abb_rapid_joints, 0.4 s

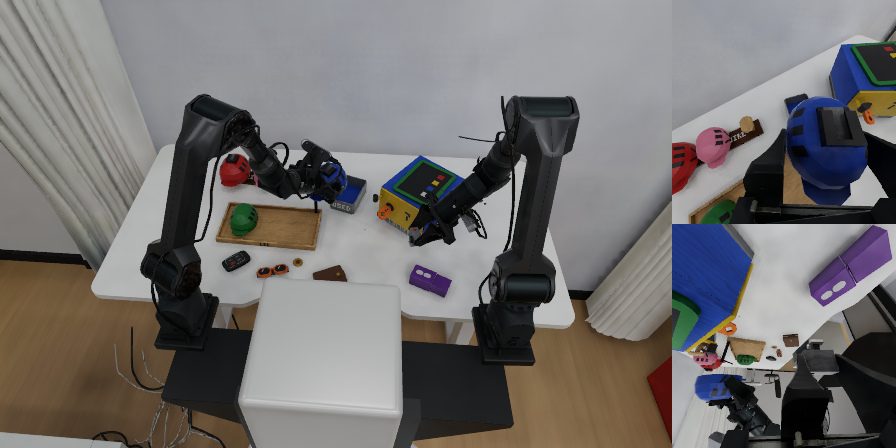R joints -1 115 -43 58 48 28, 245 -167 148, -13 62 -77, -97 -22 -2, 38. L joints -29 123 -50 0 -31 7, 406 58 160, 68 -42 -60, -58 -81 -8, 87. Camera -478 -11 983, 67 3 -74, 5 -100 0
T_ROB_R: MoveAbsJ [-0.7,115.5,-43.2,57.6,47.5,28.0], vmax, fine, tool0;
T_ROB_R: g_MoveTo 37.6;
T_ROB_L: MoveAbsJ [-29.2,122.9,-49.6,-0.1,-31.2,7.1], vmax, fine, tool0;
T_ROB_L: g_MoveTo 86.6;

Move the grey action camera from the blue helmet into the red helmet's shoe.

T_ROB_R: g_MoveTo 0.0;
T_ROB_L: MoveAbsJ [-24.7,124.3,-57.4,-7.0,-29.7,9.5], vmax, fine, tool0;
T_ROB_L: g_MoveTo 45.5;
